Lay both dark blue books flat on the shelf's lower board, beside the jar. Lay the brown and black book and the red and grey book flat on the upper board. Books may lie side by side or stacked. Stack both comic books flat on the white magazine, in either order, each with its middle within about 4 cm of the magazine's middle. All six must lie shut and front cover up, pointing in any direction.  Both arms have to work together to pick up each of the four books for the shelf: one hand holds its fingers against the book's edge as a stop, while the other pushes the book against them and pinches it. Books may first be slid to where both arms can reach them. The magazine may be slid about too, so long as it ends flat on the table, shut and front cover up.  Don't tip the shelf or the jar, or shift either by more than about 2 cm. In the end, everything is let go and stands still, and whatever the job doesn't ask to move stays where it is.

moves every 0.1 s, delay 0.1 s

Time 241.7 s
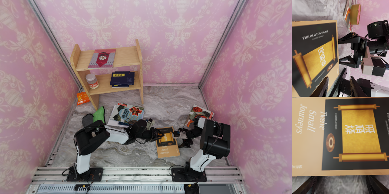C550 R552717332440580494493502600076 L526703335592540507539408504020

R499512490496497498500 L492521495498494499480
R499512490496497498500 L495520494498498502500
R499512490496497498500 L499513496
R499512490496497498500 L500510496
R499512490496497498500 L500509496
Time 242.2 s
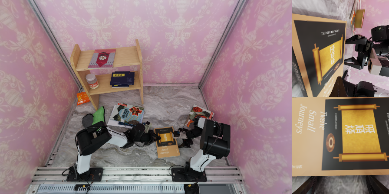C550 R552717332440580494493502600076 L524707334591540511540408507000

R499512490496497498500 L500509496
R499512489496497498500 L500510496
R499512490496497498500 L500509496
R499512490496497498500 L500509496
R499512489496497498500 L500509496
R499512490496497498500 L500509496
R499512490496497498500 L500510496
R499512490496497498500 L499509496
R499512490496497498500 L499507497
R499512490496497498500 L499504498
R499512490496497498500 L499504498
R499512489496497498500 L499504498
R499512489496497498500 L499504498
R499512489496497498500 L499504498
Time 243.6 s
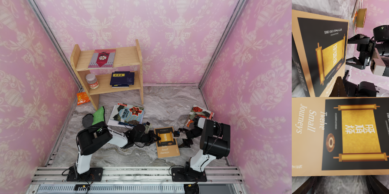C550 R552717332440580494493502600076 L524708333591541510540409507000

R499512490496497498500 L499504498
R499512490496497498500 L500503499
R499512490496497498500
R499512490496497498500
R499512490496497498500
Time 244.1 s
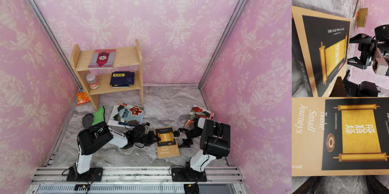C550 R552717332440580494493502600076 L524709333591541510540409507000

R499512490496497498500
R499512490496497498500 L496501499501501506500
R499512490496497498500 L491503497501502513500
R499512490496497498500 L480508491500502521500
R499512490496497498500 L473505487500502526500
R499512490496497498500 L472496486501503525500
R499512490496497498500 L472494486501503525500
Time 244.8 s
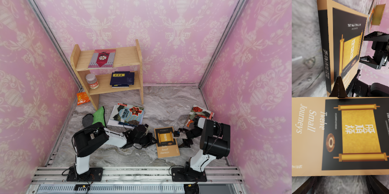C550 R552717332440580494493502600076 L518713329580560507560420507000

R499512490496497498500 L471507488499502521500
R499512490496497498500 L471520489498501518500
R499512490496497498500 L478522495499500510500
R499512489496497498500 L485517500500500503500
R499512490496497498500 L487519500499500503500
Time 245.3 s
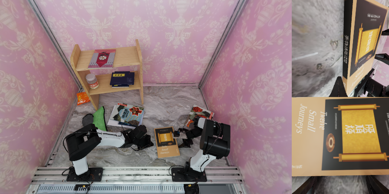C550 R552717332440580494493502600076 L510718325569572506572431506000

R499512490496497498500 L490521500499499504500
R499512490496497498500 L486524498497499507500
R499512490496497498500 L480529495495499510500
R499512490496497498500 L482526494495498511500
R499512490496497498500 L486523494495498511500
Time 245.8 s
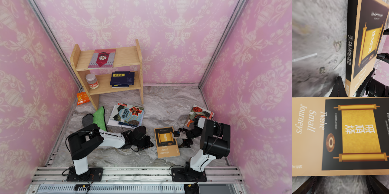C550 R552717332440580494493502600076 L512718326572570506569428504000

R499512490496497498500 L489523494495498511500
R499512490496497498500 L492522496494497510500
R499512490496497498500 L494521495494497510500
R499512490496497498500 L495521495495498510500
R499512490496497498500 L495520494495498510500
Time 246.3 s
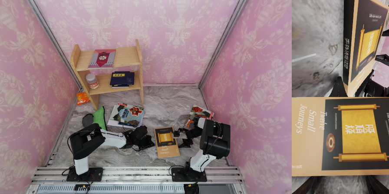C550 R552717332440580494493502600076 L514718327572569507569428506000

R499512490496497498500 L496520494495499509500
R499512490496497498500 L496519494495499509500
R499512490496497498500 L496519495496499509500
R499512490496497498500 L498518495496499508500
R499512490496497498500 L500518495496499507500
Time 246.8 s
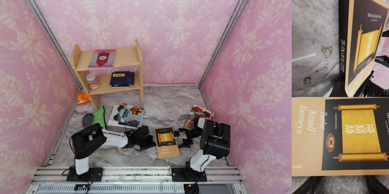C550 R552717332440580494493502600076 L516718327571570506570429506000

R499512490496497498500 L502516495497499506500
R499512489496497498500 L504515495498500505500
R499512490496497498500 L506513496498500504500
R499512490496497498500 L508511496499500502500
R499512490496497498500 L509509497
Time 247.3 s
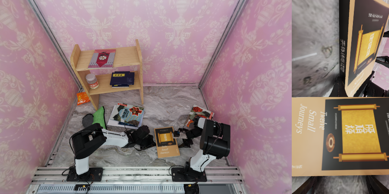C550 R552717332440580494493502600076 L516718327570571506571430507000

R499512490496497498500 L511507497500500500500
R499512490496497498500 L511507497
R499512490496497498500 L511507497
R499512490496497498500 L511508497
R499512490496497498500 L511507497
R499512490496497498500 L511507497
R499512489496497498500 L511507497
R499512490496497498500 L511507497
R499512490496497498500 L511507497
R499512490496497498500 L511507498
R499512489496497498500 L511507497
R499512490496497498500 L511507497
R499512490496497498500 L511508497
R499512490496497498500 L511507497
R499512490496497498500 L509513491498501503514
R499512490496497498500 L508519485497502505508
R499512489496497498500 L515516483499505502514
R492513487496497501500 L518515481500508499507
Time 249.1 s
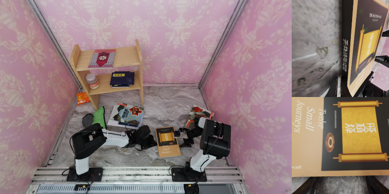C550 R554717332442582495493501600076 L517718327570571507571429506008

R492512487496498501500 L500500500500500500507
R491512487496497501500 L500500500500500500500
R491512487496497501500 L496503501
R491512487496497501500 L496503500
R491512487496497501500 L496503500
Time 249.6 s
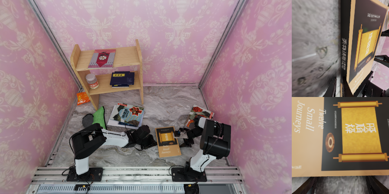C550 R554717332442582495493501600076 L517717327571570506570429506012

R491512487496497501500 L497503500
R491512487496497501500 L497503500
R491512487496497501500 L497503500
R491512487496497501500 L498508499499499503496
R491512487496497501500 L499513498498499505500
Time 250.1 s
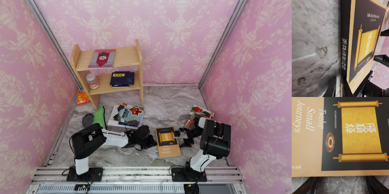C550 R554717332442582495493501600076 L517717327571570507570428506011

R491512487496497501500 L500516497497499506500
R493512488496498501500 L500518496497499507500
R493512488496498501500 L500520495496499507500
R493512488496498501500 L500521495496499507500
R493512488496498501500 L502519495497499506500
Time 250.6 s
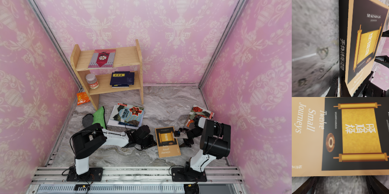C550 R554717332442581495493501600076 L517718327570571506571429506006

R493512488496497501500 L504518495498500505500
R493512488496498501500 L506516496498500503500
R493512488496498501500 L508514496
R493512488496497501500 L510512497499500502500
R493512488496497501500 L511510497499500501500
